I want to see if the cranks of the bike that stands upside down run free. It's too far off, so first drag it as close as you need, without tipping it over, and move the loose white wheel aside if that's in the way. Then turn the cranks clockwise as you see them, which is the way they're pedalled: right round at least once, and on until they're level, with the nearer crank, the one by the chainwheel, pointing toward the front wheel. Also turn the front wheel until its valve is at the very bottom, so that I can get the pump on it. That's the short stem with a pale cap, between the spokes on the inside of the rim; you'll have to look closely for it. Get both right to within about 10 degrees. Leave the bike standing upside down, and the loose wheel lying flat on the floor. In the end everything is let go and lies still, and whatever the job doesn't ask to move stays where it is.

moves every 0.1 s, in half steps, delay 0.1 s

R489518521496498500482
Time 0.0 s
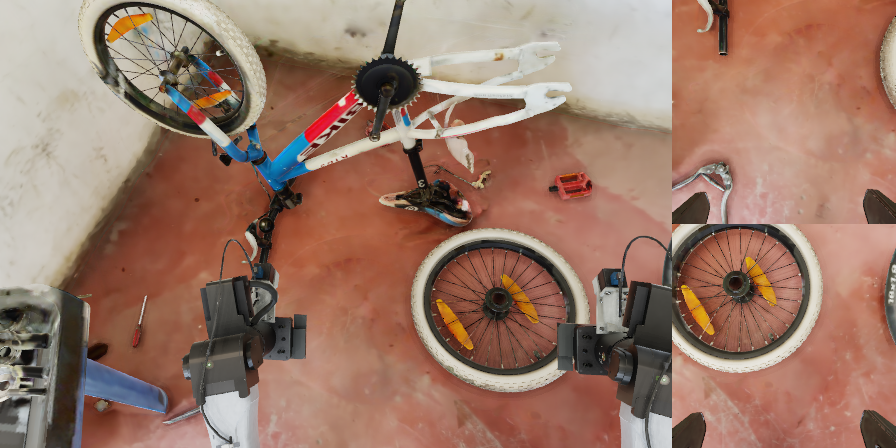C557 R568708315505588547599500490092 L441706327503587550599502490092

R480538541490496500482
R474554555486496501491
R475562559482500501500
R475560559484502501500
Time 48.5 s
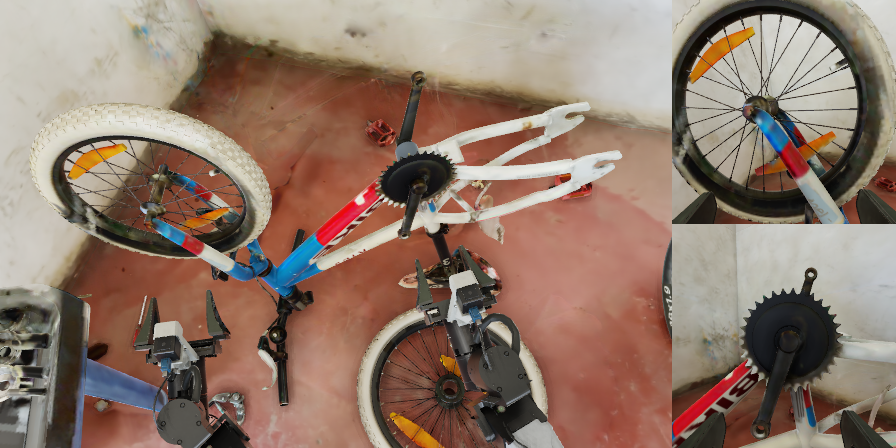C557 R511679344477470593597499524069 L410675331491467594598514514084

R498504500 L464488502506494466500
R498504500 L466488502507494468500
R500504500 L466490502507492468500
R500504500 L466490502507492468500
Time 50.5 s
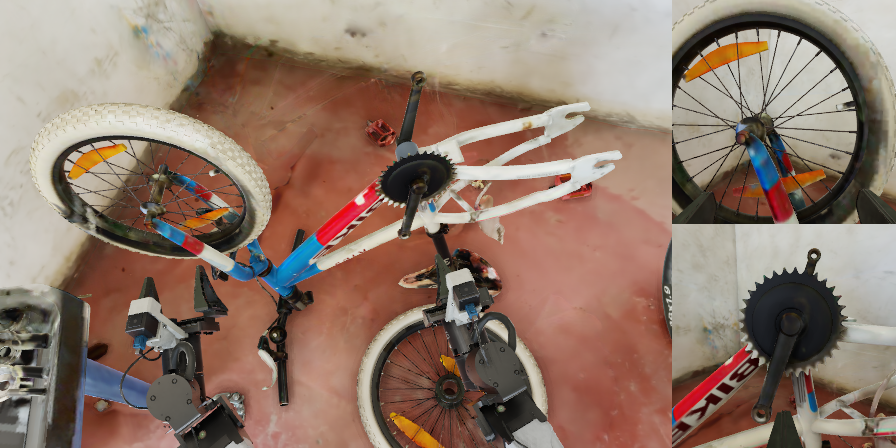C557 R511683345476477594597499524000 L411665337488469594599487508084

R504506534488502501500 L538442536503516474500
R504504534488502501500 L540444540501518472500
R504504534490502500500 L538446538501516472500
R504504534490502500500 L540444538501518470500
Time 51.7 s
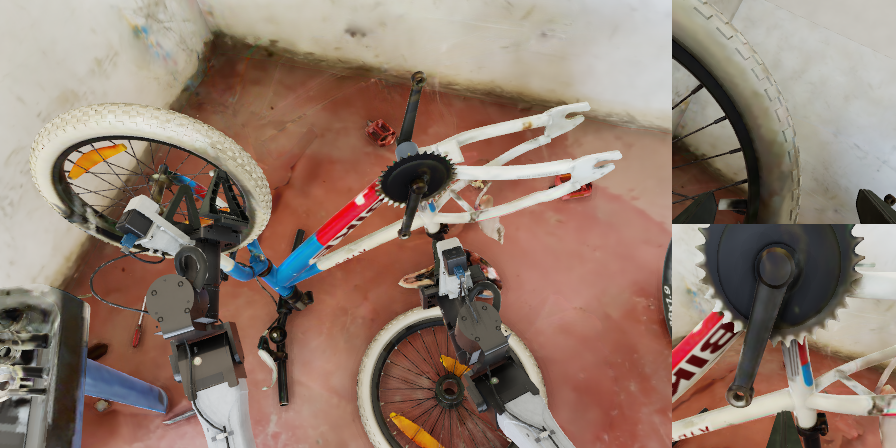C557 R511692357479498598598499521000 L430637359502469595584449481084

R498500540 L507510560
R496496542 L506504548
R498498544 L510498538
R498498536 L509498526
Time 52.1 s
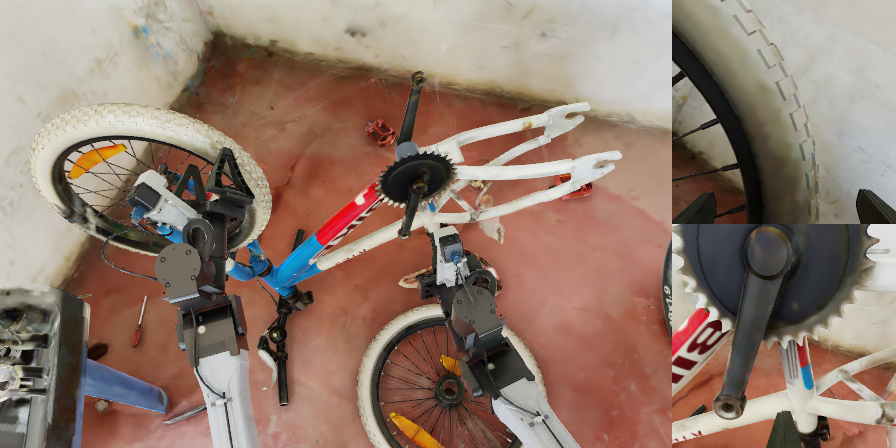C557 R511694362479502598598500521000 L430639369502470596583447482084

R499492532 L509498522
R497486530 L509498520
R499486532 L511500520
R499488532 L511504522
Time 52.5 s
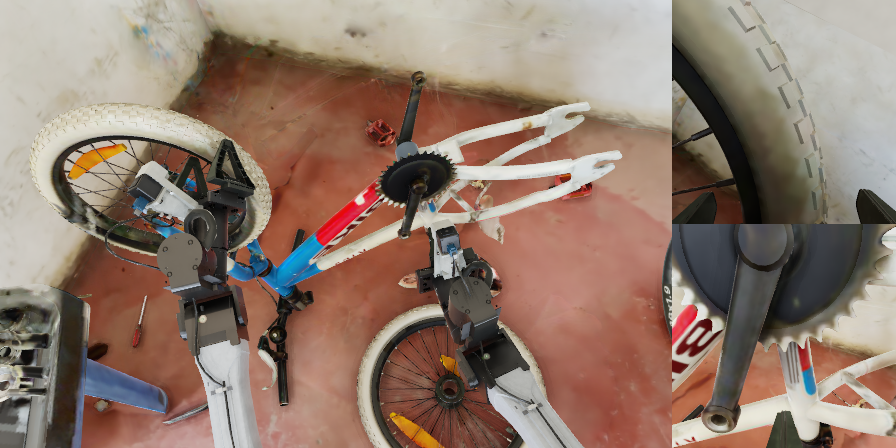C557 R510695365479503598598500521000 L430638372501470595583447482084

R499490532 L511504522
R499490532 L509502522
R501488526 L511502516
R503488520 L511502512
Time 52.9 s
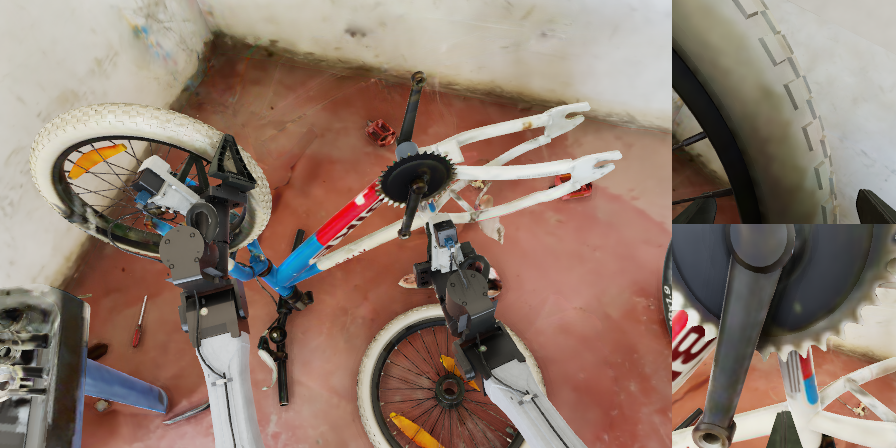C557 R509695368479503598598500521000 L430639375501470595583446482084

R503488516 L510500508
R503488516 L510500506
R503488516 L510502506
R501492512 L510502506
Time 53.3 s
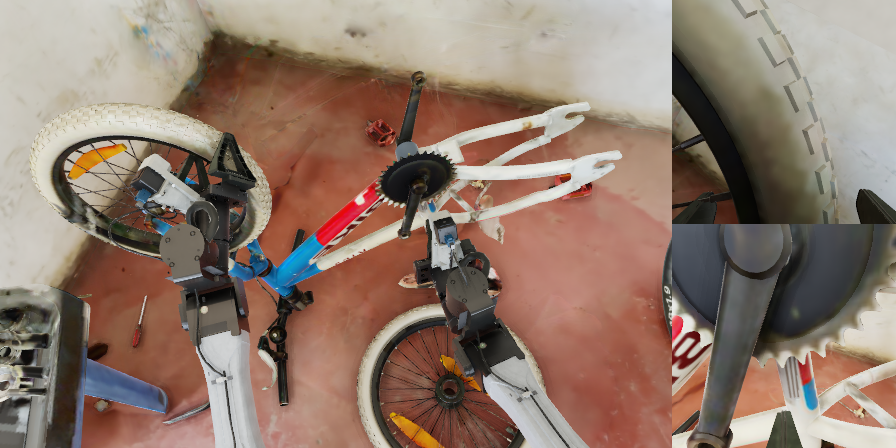C557 R510694369479503598598500521000 L430639375501470595583446482084

R500496506 L508502506
L506502504
L504502502
hold
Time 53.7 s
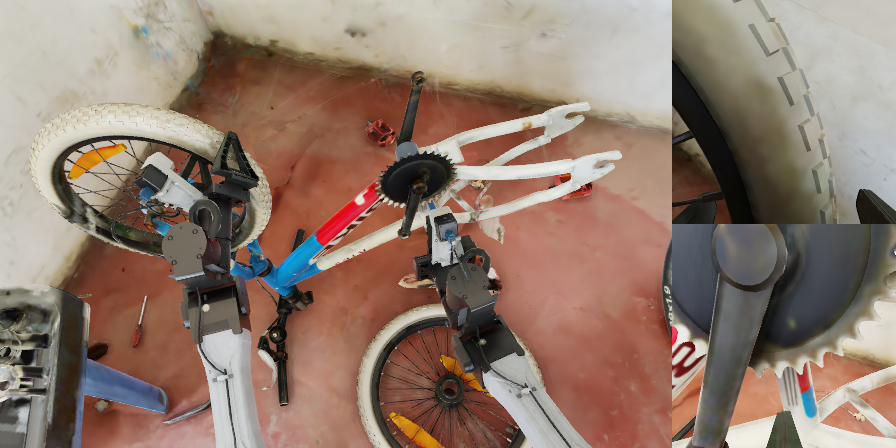C557 R510694370479502598598501521000 L431639376502470595583447482084

hold
hold
R484502499500500498506 L502500500498500500495
R468506497 L500500500498500500495
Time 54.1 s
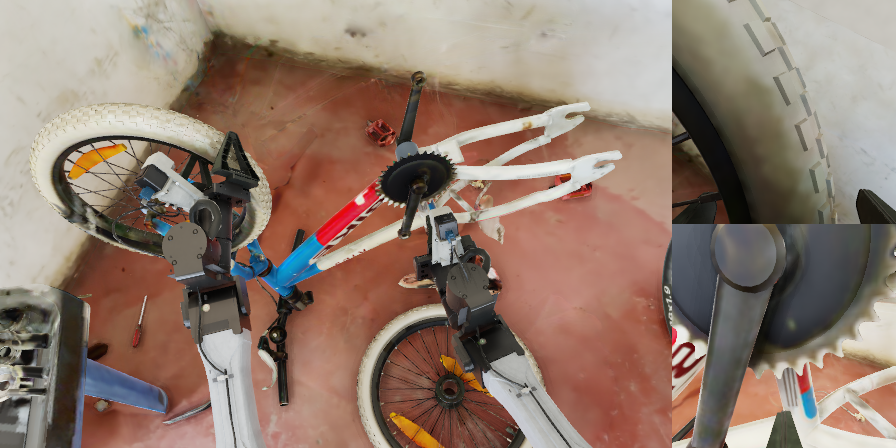C557 R510694370479502598598501521000 L431639376502470595583448482083

R444502493 L500500500500500500492
R421496488502502498500 L500502502498500500492
R417476486506504498500 L498504502498500500492
R413462486508502500500 L498504502498500500492
